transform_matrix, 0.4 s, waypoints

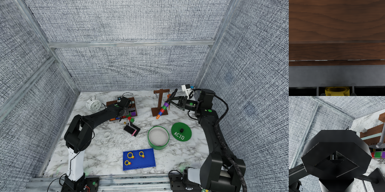R 359 -222 318, 45 88 -13, 36 -32 -88, 20. L 463 104 53, 55 10 -83, 19 -98 0, 26. Camera -61 -66 846, 66 -1 -76, -3 -100 -1
right matrix: 0.816 0.356 0.455 0.359 -0.353 -0.316 0.881 -0.222 0.457 -0.879 -0.133 0.318; gripper: 0.020
left matrix: 0.814 0.193 0.547 0.463 0.162 -0.981 0.103 0.104 0.557 0.005 -0.830 0.053; gripper: 0.026

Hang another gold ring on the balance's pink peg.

right matrix: 0.816 0.356 0.455 0.359 -0.353 -0.317 0.881 -0.222 0.458 -0.879 -0.133 0.318; gripper: 0.000
left matrix: 0.871 0.102 0.481 0.426 0.083 -0.995 0.061 0.103 0.484 -0.014 -0.875 0.096
